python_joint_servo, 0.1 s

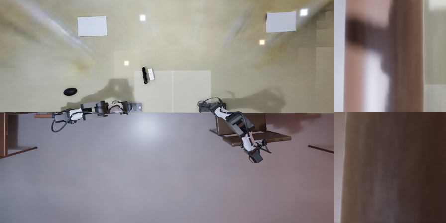R joints -143 105 65 -41 -17 -63, -250 -562 35, 6 -34 -94, -98 -20 1, 33. L joints 100 103 60 -19 6 8, -60 720 46, 0 49 -87, 100 2 1, 43. Camera 6 0 1468, -3 1 -100, 0 -100 -1
right.servo_j([-2.491, 1.826, 1.131, -0.715, -0.301, -1.097])
right.gripper.move(0.033)
left.servo_j([1.750, 1.791, 1.041, -0.326, 0.099, 0.135])
left.gripper.move(0.043)

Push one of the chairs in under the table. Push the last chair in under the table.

right.servo_j([-2.451, 1.750, 1.095, -0.717, -0.370, -1.045])
right.gripper.move(0.010)
left.servo_j([1.750, 1.791, 1.042, -0.326, 0.083, 0.144])
left.gripper.move(0.075)
